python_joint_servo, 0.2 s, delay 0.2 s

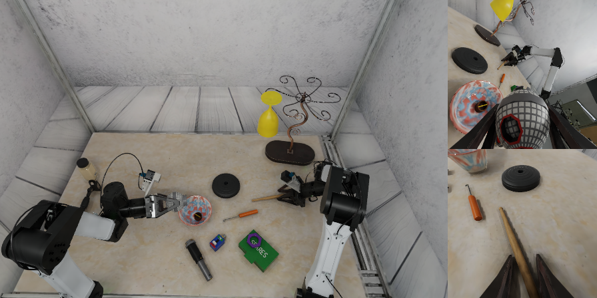R joints -17 132 84 -50 -53 -98, 407 -292 13, 17 78 -60, 97 -23 -2, 37. L joints -12 98 25 64 67 -47, 285 87 157, 19 -98 -6, -56 -15 81, 64. Camera -131 -80 895, 66 2 -75, 2 -100 -1
right.servo_j([-0.298, 2.297, 1.470, -0.872, -0.918, -1.702])
right.gripper.move(0.037)
left.servo_j([-0.207, 1.705, 0.439, 1.112, 1.166, -0.821])
left.gripper.move(0.064)

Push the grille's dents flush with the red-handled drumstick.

right.servo_j([-0.297, 2.296, 1.459, -0.853, -0.887, -1.700])
right.gripper.move(0.000)
left.gripper.move(0.054)
